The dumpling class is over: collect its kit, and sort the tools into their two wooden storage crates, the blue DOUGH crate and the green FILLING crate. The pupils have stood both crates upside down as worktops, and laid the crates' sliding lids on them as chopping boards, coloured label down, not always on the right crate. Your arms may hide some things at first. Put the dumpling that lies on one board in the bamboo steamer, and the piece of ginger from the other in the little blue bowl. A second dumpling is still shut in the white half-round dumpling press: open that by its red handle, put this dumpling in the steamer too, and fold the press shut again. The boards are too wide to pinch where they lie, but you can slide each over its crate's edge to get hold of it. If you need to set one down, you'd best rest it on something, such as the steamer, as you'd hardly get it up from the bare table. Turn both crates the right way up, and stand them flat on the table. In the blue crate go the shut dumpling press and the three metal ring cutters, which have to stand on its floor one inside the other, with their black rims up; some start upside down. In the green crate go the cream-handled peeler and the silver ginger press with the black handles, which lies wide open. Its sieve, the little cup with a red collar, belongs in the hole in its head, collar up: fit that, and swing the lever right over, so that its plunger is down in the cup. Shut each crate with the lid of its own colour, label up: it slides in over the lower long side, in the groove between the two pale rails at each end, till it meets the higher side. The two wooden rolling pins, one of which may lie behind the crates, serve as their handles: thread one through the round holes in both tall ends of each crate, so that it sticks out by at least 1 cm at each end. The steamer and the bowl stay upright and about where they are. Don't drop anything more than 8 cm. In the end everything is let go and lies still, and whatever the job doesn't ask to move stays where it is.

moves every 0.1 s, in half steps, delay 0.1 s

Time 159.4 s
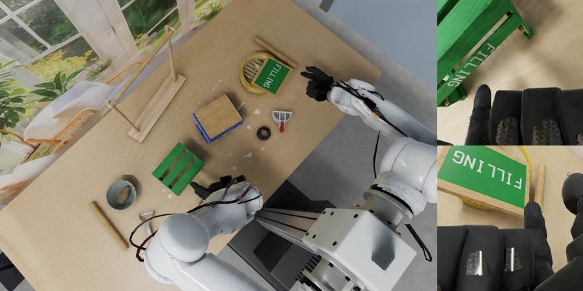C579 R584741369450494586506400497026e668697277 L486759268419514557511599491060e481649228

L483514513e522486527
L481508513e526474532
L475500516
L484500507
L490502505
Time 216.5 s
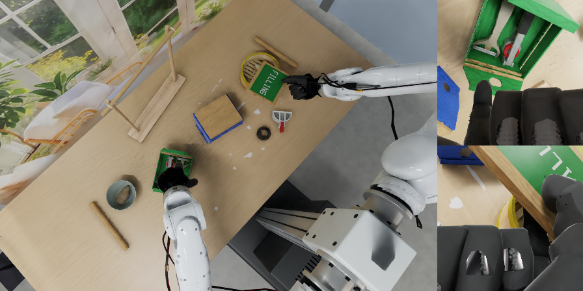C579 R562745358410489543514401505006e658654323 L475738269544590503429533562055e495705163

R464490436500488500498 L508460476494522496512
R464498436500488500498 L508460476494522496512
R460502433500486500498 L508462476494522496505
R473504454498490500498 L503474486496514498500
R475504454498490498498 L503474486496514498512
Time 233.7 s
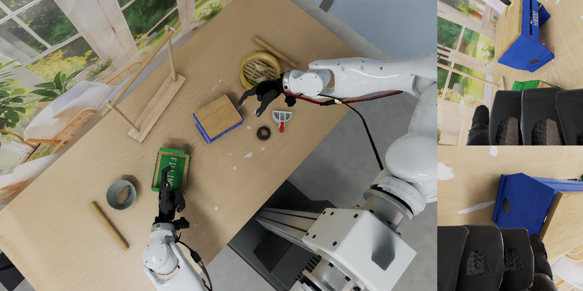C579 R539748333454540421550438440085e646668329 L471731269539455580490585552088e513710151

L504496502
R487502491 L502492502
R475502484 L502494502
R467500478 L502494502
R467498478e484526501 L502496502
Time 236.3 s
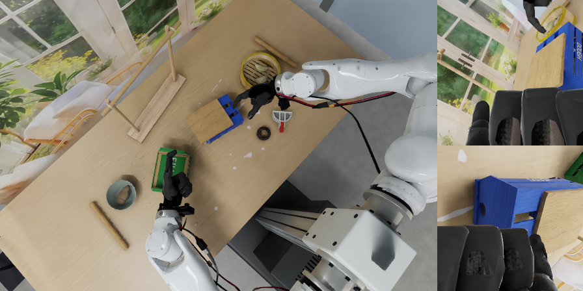C579 R533742327451534420543430444085e645670330 L476714280533444576502581559082e515716161

R541496525482512493500 L517436541509504489500e486506529
R527498520490508497500 L512460527506504492500e481498513
R527500520488508497500 L512462525504504494491
R535500520482510495500 L514454531505502490491
R542502529482514493500 L520438539511504489500
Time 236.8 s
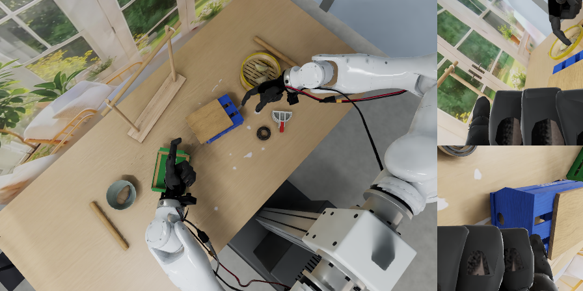C579 R542742332445524420535420452086e649666328 L479701289530436571510576564073e513717167

R527500520490510495500 L512460527506504492500e481496517
R533504522488510495500 L514462527504500496494e481494511
R547508525478514495500 L522460533502498498494
R544512529484512493500 L528458530
R546520527482512493500 L523470521502498498496
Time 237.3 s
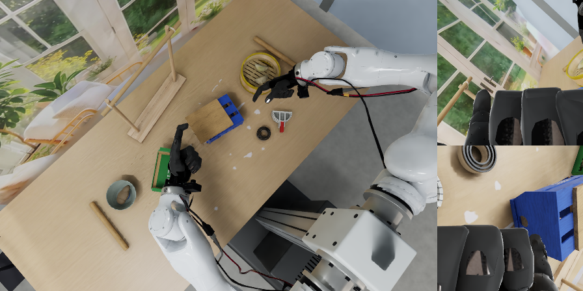C579 R552744337438514423526411462086e652663327 L484690297527432568513573567066e512718174

R552524529476516492500 L521478519500496500495e488494501
R546522529485514491500 L519484513e475488486
R542524527484514493500 L513496509
R550528527476516492500 L512498507498498502500
R545530525482512493500 L508496504e481490489
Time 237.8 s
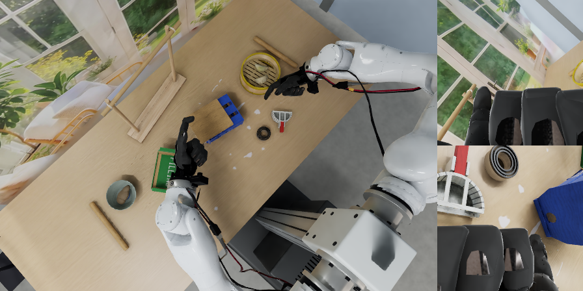C579 R563749343430506429516404476086e652663327 L487687300525432569511573568063e510718175

R543528525484512493500 L517496511496498500491e479488491
R548530527478516493500 L525502520492496503491
R539526522484512493500 L525496516
R515510511496504498500 L521512511494502498495
L519532513490502495494e480490493
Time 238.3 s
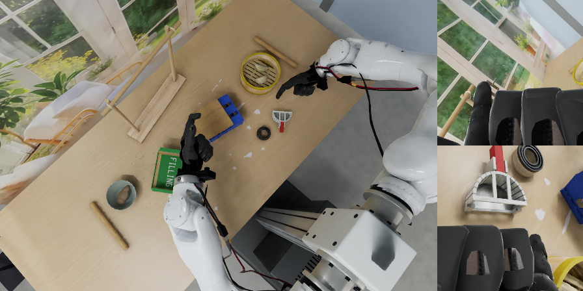C579 R572755347424501435509401487086e651665327 L491687303524435572509576565050e509717175

L521552513486504493491e475486486
L515574511480504495493
L507570508482502493500
L502570504480500493495e481488491
L498578504476498494495e475484488
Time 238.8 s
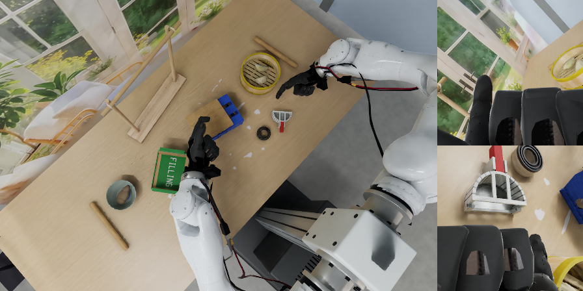C579 R572755347424501435510401487086e651666327 L495699306522443579515582555036e506716174

L494586502474498498500
L488582497474496500500
L478582493472492502500
L480566493476492502500e478486493
L480566493476490502500e472482494
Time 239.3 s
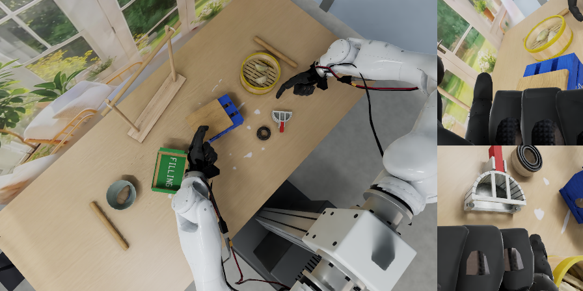C579 R572755347424501435510401487086e651665327 L492717305519461590512592537033e503714173

L475576488472488506500
L479566489476490504500
L481562491476492504495
L481564491476492504495e477486509
L480558493478492503500e472482506
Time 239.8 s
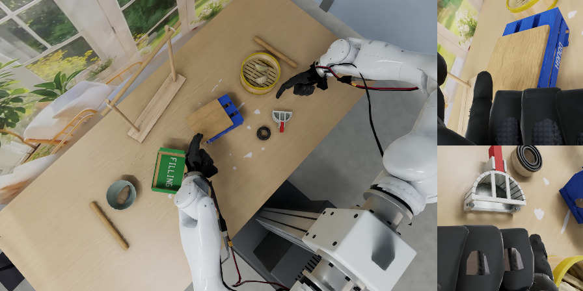C579 R572755347424501435510401487086e651665327 L487733303511484598504599516028e500712174

L483544491484494503500
L486536493488494503500
L488536493488494503500
L490532495488496501500e482488505
L490528495490496499500e476482502
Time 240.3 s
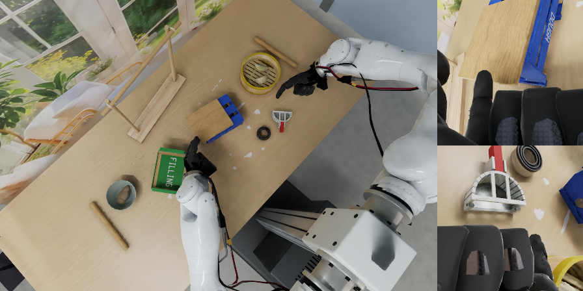C579 R572755347424501435510401487086e651665327 L485739302508492599501600507028e497710176

L486526493490496503500
L491526491492498501500
L492524494492498499500
L492524494492496499500
L492522496494496500500e486490503
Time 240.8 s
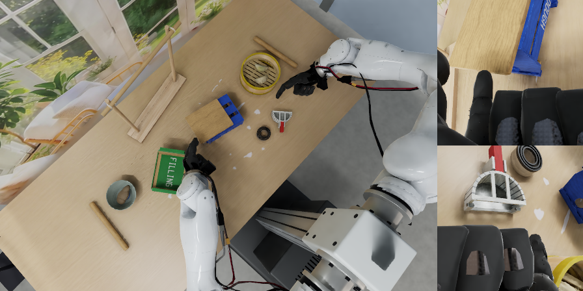C579 R572755347424501435510401487086e651665327 L483743301506498600499600502028e495709177

L494516496e486488501
L492512494
L494510496
L494510496
L494510496
